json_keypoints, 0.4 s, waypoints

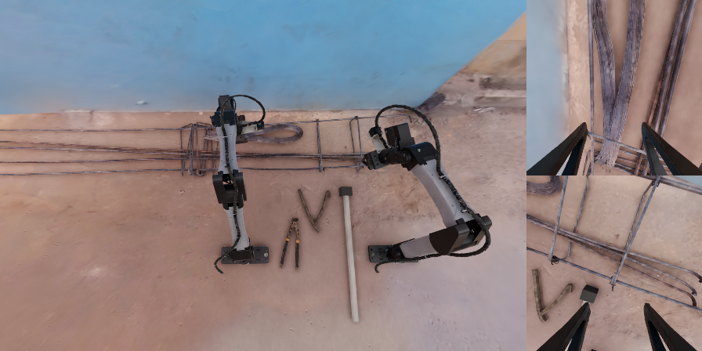R 370 -201 180, 27 10 -96, 35 -94 0, 69. L 520 314 107, 24 -26 -93, -97 -9 -23, 70. Camera 70 229 1076, 25 0 -97, -1 -100 0
{"right": {"points": [337.8, -213.5, 295.1, 355.0, -159.8, 180.3, 385.8, -243.1, 180.3]}, "left": {"points": [490.4, 345.0, 219.0, 475.8, 309.6, 96.7, 563.3, 318.0, 117.1]}}

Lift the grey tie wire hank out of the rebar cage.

{"right": {"points": [337.9, -213.5, 295.1, 355.0, -159.1, 180.3, 386.1, -243.7, 180.3]}, "left": {"points": [491.6, 347.0, 212.2, 473.7, 309.1, 91.0, 562.1, 315.6, 109.8]}}
